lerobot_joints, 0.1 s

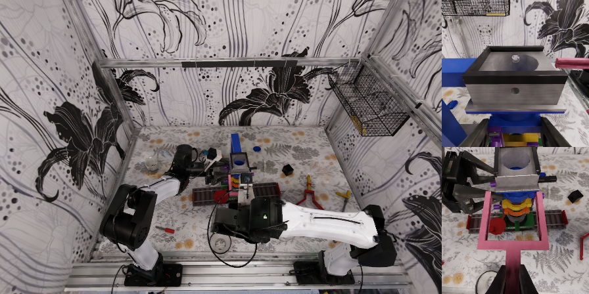R joints 82 93 92 -78 44 76, 164 -9 263, 72 4 -70, 2 -100 -3, 15. L joints -18 96 49 30 65 13, 323 31 215, 8 -99 -15, -100 -8 0, 54. Camera -129 58 897, 64 0 -77, -1 -100 -1
{"right_j1.pos": 81.6, "right_j2.pos": 93.0, "right_j3.pos": 92.1, "right_j4.pos": -78.2, "right_j5.pos": 44.2, "right_j6.pos": 76.0, "right_grip.pos": 17, "left_j1.pos": -18.0, "left_j2.pos": 96.0, "left_j3.pos": 49.1, "left_j4.pos": 30.3, "left_j5.pos": 65.2, "left_j6.pos": 13.5, "left_grip.pos": 59}

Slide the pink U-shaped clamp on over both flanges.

{"right_j1.pos": 80.6, "right_j2.pos": 94.4, "right_j3.pos": 91.9, "right_j4.pos": -78.6, "right_j5.pos": 44.0, "right_j6.pos": 75.9, "right_grip.pos": 0, "left_j1.pos": -18.0, "left_j2.pos": 96.0, "left_j3.pos": 49.1, "left_j4.pos": 30.3, "left_j5.pos": 65.2, "left_j6.pos": 13.5, "left_grip.pos": 15}
